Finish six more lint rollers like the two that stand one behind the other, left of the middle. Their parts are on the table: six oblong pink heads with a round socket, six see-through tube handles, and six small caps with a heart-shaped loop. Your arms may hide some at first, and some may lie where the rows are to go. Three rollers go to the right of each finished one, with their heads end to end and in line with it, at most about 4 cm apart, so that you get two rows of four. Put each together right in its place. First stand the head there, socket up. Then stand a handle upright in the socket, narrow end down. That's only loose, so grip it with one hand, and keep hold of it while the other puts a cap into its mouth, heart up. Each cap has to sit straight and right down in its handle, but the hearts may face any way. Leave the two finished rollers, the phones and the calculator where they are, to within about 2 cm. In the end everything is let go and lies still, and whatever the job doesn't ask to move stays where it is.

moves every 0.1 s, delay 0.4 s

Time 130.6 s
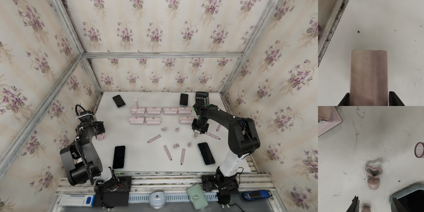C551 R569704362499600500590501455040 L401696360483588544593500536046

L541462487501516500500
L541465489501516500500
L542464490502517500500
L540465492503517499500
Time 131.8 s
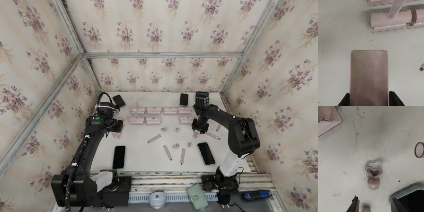C551 R569704362499600500590501455040 L441673352506590543599500484046

L535481503503517499500
L538480505503519498500
L540480506503520498500
L534480505504518498500
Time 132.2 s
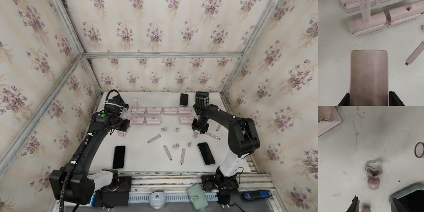C551 R569704362499600500590501455040 L452670353513590540594501467046

L537481505504519498500
L539481505504521498500
L534480505504518497500
L537481506503520497500
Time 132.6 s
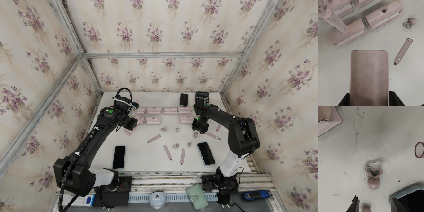C551 R569704362499600500590501455040 L463669355520591536587500451046

L539482507503521497500
L535481506504518496500
L538484505503520496500
L539484507503521496500
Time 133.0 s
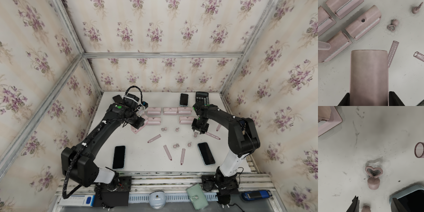C551 R569704362499600500590501455040 L473669357525592531577500436046

L536482508504519496500
L538486508504520496500
L539488508503520496500
L538486509503519495500
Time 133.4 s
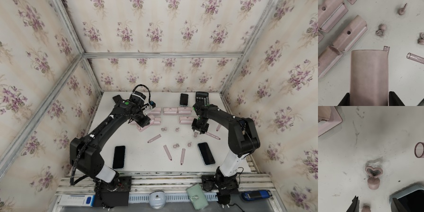C551 R569704362499600500590501455040 L483670360530592525565499424046

L541489510503520495500
L540492510503520495500
L542491512503520495500
L542496513502520494500
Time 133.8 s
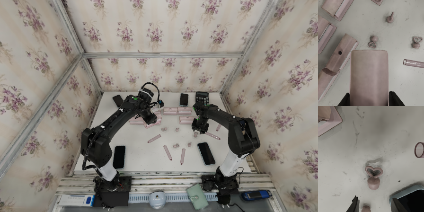C551 R569704362499600500590501455040 L494671365534592520551499414046

L540499513502519494500
L538500512502519494500
L534504513502518495500
L532507514502517494500
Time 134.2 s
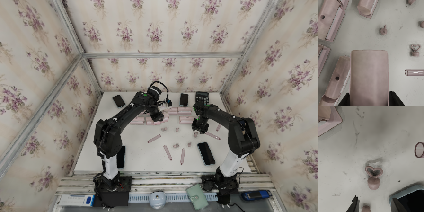C551 R569704362499600500590501455040 L504674370537592515538499408046

L529509514502516494500
L524513514501514494500
L520513515502513494500
L515510513502511494500
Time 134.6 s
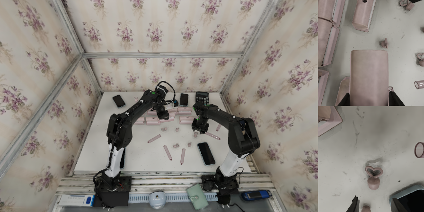C551 R569704362499600500590501455040 L516682378541591508522499402046

L512505512503509493500
L511500511504508492500
L509496511504506492500
L507495511503505493500
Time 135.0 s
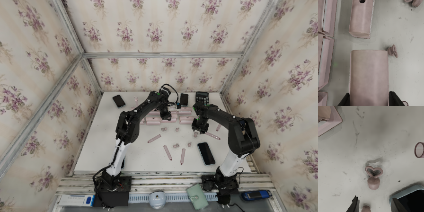C551 R569704362499600500590501455040 L521694383541591502511497401046

L506493508502504494500
L506492506502504494500
L506488506502504494500
L506487506502503493500
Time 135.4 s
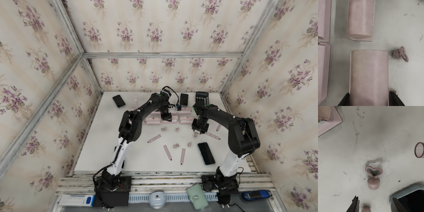C551 R569704362499600500590501455040 L523700385543590501505498400046

L505489506502503494500
L505491506502503494500
L505492505501503494500
L505490503501503494500
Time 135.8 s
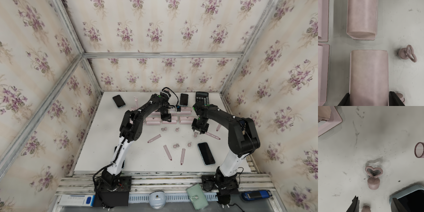C551 R569704362499600500590501455040 L523704387543590500503498400046

L504488502500502495500
L504485501501502495500
L504485501500502495500
L505485501500502495500
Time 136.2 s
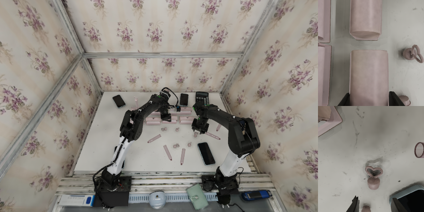C551 R569704362499600500590501455040 L523705388544590500502499400046

L504485500500502495500
L504486500500502496500
L502489499500501497500
L502491499
L501495499
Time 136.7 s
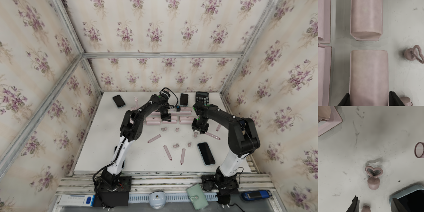C551 R569704362499600500590501455040 L523705388545589500502499400046

L500496500
L500496500
L500496501
L500496501
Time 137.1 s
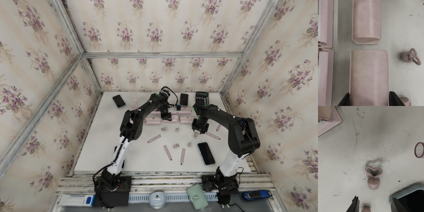C551 R569704362499600500590501455040 L524703389548588499500499400046

L500496501
L500496501
L500496501
L500496501
L500496501
L500496501
L500503501
L499510502
L499517502
L499523501
L498523500
L499519501
L499515501
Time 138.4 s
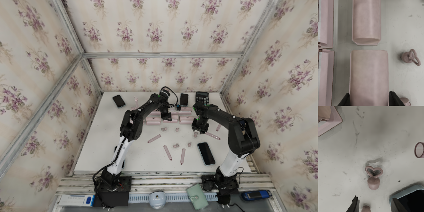C551 R569704362499600500590501455040 L524704389548588500500499400046

L499513500
L499513499499500501523
L498513498499500501523
L498513498499500502515
